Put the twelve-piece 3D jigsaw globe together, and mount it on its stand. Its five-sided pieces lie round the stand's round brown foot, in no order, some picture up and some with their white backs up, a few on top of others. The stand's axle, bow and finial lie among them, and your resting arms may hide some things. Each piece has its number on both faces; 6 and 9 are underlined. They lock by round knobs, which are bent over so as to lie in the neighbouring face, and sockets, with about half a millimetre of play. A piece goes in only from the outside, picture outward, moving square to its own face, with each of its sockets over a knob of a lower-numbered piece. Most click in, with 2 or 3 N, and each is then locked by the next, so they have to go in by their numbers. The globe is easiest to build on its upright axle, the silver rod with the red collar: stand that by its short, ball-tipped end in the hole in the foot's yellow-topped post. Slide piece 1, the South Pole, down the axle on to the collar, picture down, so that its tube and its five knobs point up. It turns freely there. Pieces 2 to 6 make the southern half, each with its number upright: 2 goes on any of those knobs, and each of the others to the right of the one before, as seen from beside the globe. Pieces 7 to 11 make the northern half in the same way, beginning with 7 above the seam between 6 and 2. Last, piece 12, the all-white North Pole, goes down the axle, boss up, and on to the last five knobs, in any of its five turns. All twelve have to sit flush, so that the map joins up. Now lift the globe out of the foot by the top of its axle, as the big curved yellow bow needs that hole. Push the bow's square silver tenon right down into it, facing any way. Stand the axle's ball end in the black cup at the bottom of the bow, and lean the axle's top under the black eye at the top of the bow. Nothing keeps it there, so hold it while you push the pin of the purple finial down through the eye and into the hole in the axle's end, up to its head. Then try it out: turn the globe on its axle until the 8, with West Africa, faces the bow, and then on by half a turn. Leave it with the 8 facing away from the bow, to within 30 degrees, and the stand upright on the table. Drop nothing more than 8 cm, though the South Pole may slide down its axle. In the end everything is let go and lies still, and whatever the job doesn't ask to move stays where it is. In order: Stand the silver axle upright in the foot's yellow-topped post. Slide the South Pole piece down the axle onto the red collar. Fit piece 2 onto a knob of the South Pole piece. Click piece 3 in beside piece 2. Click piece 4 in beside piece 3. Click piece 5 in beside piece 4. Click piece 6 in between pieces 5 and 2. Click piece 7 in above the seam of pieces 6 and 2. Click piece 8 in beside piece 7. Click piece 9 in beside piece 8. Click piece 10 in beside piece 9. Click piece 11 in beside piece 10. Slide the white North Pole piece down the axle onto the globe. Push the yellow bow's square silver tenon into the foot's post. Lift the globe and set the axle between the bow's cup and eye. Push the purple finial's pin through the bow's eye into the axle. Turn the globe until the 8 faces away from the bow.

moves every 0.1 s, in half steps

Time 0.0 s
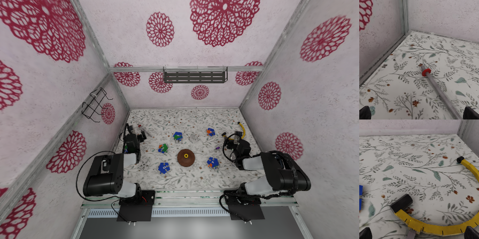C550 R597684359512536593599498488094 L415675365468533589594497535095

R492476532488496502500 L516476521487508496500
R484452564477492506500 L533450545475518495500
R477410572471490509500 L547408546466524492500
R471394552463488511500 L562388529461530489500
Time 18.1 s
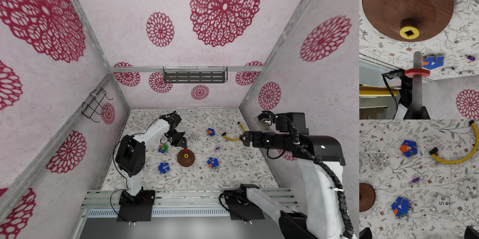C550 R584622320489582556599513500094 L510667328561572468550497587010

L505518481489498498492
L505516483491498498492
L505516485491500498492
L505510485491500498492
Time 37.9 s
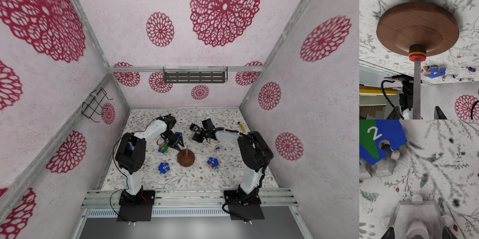C550 R526693365446578533551499586049 L503673330561572466549500587036

R500500498498498500460
R500502498498498500460
R502500498498498500472
R502502498498498500482
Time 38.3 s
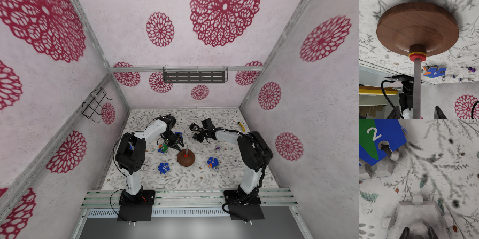C550 R525693366446578532551499586020 L503673330561572466549500587036

R501502496498498500482
R501502496500498500482
hold
hold
R501502496
hold
R499502496
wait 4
R502476498 L474488491514498508500
R502452498 L448476483526498518500
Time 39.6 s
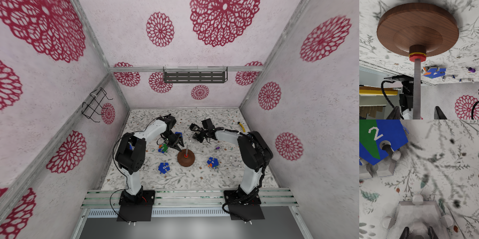C550 R525693365446578532550499587020 L503674330561572466549500587036

R502454498 L452476483525498516500
R493426495 L449468479532500516500
R483398497504502501490 L447476477530500519500
R478376502507504503490 L438486471529498523500
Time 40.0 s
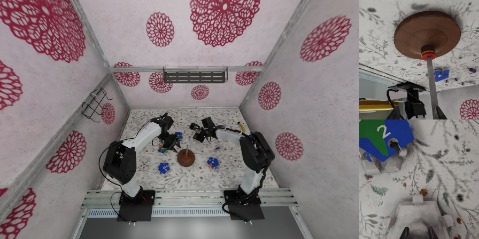C550 R525689363447580528549502587020 L496668325555580477549492587036

R473364497509504502490 L434486462531498523500
R477368488506508501490 L428490451530498521500
R482378481504510499490 L424496443528498521500
R493408485502510498490 L444502464521498516500
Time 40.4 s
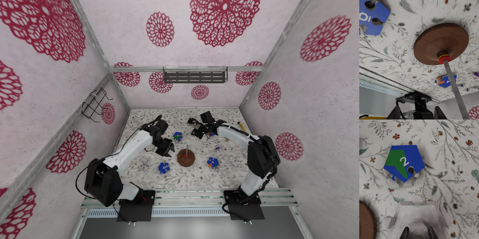C550 R521674362446579528548502587020 L487666318549586487549486586036

R497408482504510497490 L448506461519498515500
R500404478504512497490 L446514453515498514500
R497388472506512499490 L438514438517498513500
R496398480508510500490 L453506458516498509500
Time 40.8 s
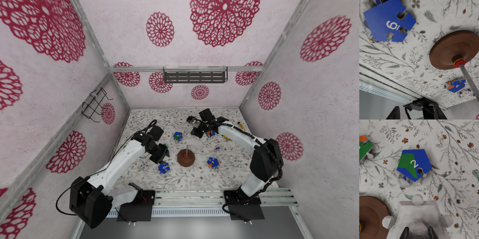C550 R519664357448581527550503587020 L479665308544590493550482585036

R500394478509510502490 L472506481512498508500
R505398473506512501490 L486512499505500507500
R505392462506512499490 L491516504503500506500
R505404473508510500490 L491514504
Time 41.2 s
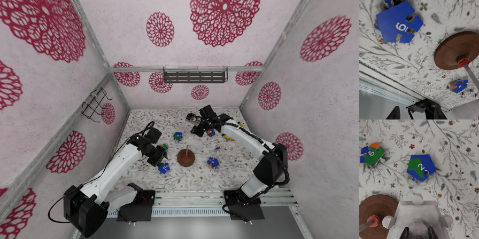C550 R518654352449581527551503586020 L477665306543590495550482585036

R510402468508510500490 L490512502
R517404462506512501490 L493510503
R518396454506512499490 L497504505
R513410463508510500490 L499500506
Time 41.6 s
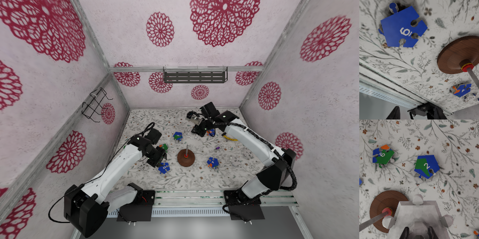C550 R518644346450582528552503586020 L476667306541591495550483585036

R519410458509510502490 L501496504
R525416450506512501490 L500496502
R526410442506512501490
R522416433509514502490
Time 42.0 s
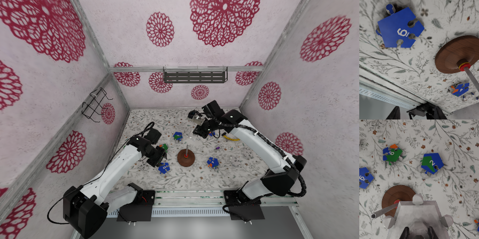C550 R519635339450582528553503585020 L476666307541591496550481584036

R520430425509516502490
R516470424509518502490
R512504433506520501490
R508526448506522501490
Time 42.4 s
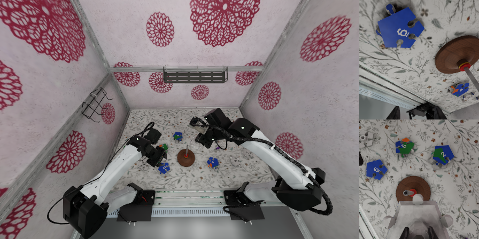C550 R521634323452583528554503584020 L476666307541591496550481584036

R501504486509520504490
R498492500514520510490
R497486507517520513490
R498492498516518511490
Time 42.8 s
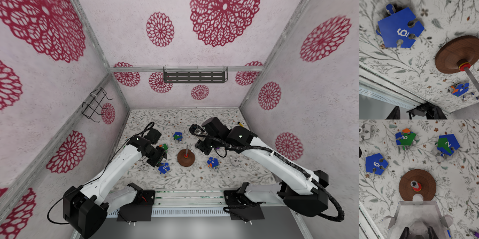C550 R521640319455584529558503582020 L476666307541591496550481584036

R497488496514514512490
R495480505515514514490
R498478509514514512490
R496478509514512512490
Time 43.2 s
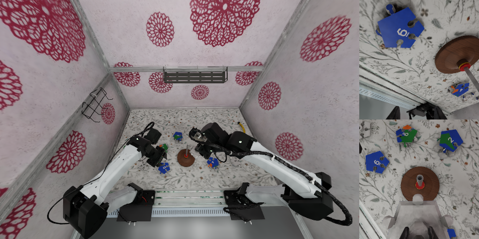C550 R521642316455584531559503580020 L476666307541591496550481584036

R495480507514512512490
R497482505514512512490
R497478507514512512490
R496472513514510512490
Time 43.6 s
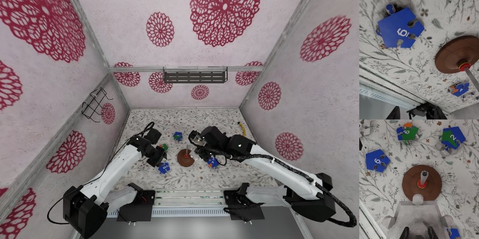C550 R521644314455584531560502580020 L476666307541591496550481584036

R497468517514510512490
R497468519514510510490
R499468516514510510490
R499468516514510510490
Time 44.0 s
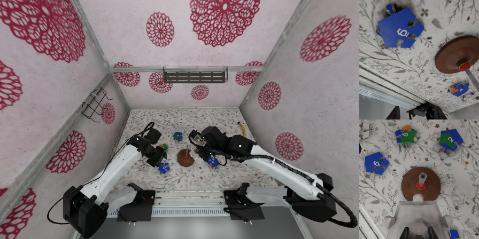C550 R520644315455583533561502579020 L476666307541591496550481584036

R498472513512508508490
R498480509507504505490
R497490507
R499494504
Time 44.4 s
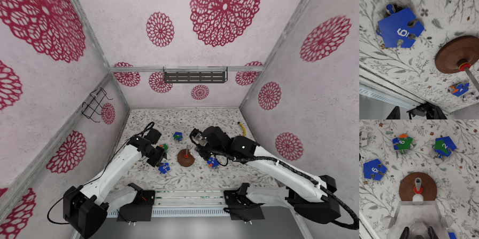C550 R521641316453580538563500577020 L476666307541591496550481584036

R496496503
R496496503
R496496503
R498496500
hold
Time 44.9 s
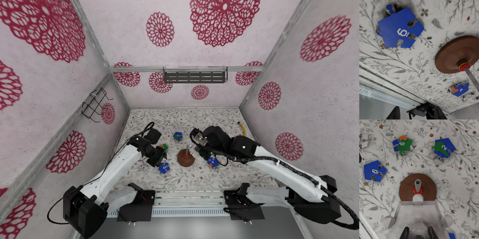C550 R520640316453579538563500577020 L476666307541591496550481584036

hold
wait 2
R493490507500502500490
R486478515
R471478530
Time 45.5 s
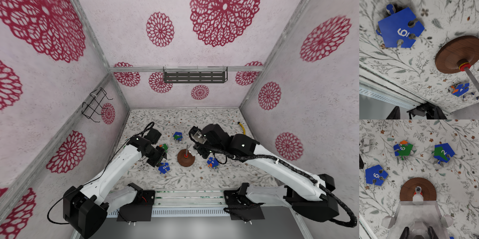C550 R518637318451578540563500577020 L476666307541591496550481584036

R464492535500502498490
R474508525
R478514524
R478506524
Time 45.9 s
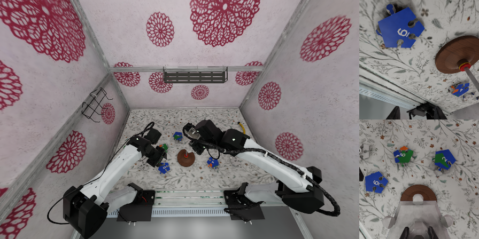C550 R512637322453579539563500577020 L476666307541591496550481584036

R475500527502502502490
R482502522
R489508516
R492508514
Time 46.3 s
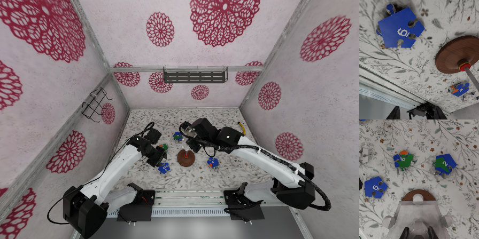C550 R509638325452579539563500577020 L476666307541591496550481584036

R494510511
R496516511
R500524508
R501532506
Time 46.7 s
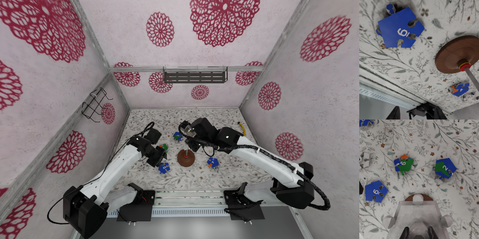C550 R508638326451577540563500577020 L476666307541591496550481584036

R505538505
R505530503
R505520503
R505516503
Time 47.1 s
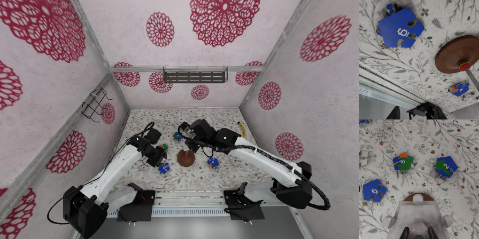C550 R507640326451578540563500577020 L476666307541591496550481584036

R507514503
R507516503
R509516502
R509514502
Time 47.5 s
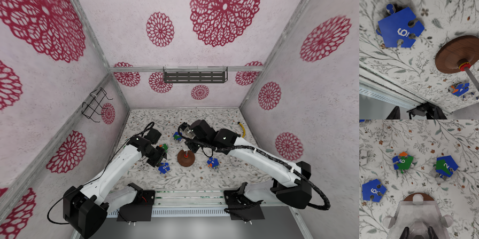C550 R508642326452578540564500577020 L476666307541591496550481584036

R507508503
hold
hold
hold
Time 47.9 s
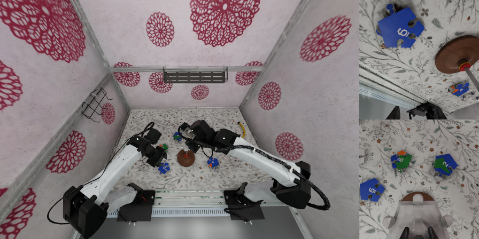C550 R508642326453579540564500577020 L476666307541591496550481584036

hold
R502500498
R502502498
R502504498
R500502498
R500502498
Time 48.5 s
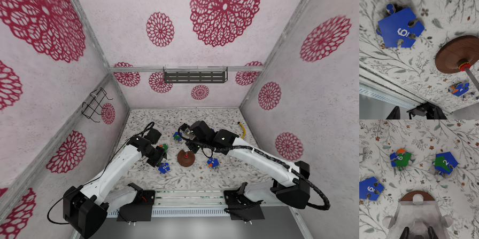C550 R508644326453579539564500577020 L476666307541591496550481584036

R500504498
R500506498
R500506498
hold
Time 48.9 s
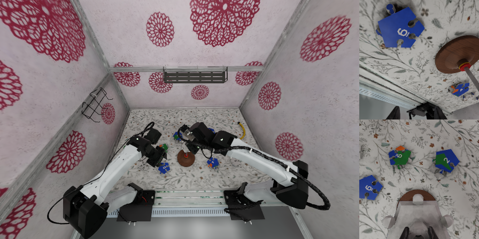C550 R509647326454580539564500577020 L476666307541591496550481584036

R498498500
R498500498
R500504498
R500506498
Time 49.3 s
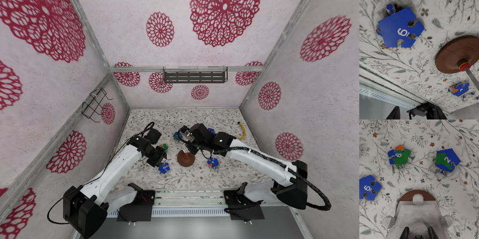C550 R508649326454579539564500577020 L476666307541591496550481584036

R498504498
R500504498
R500506498
R500506498
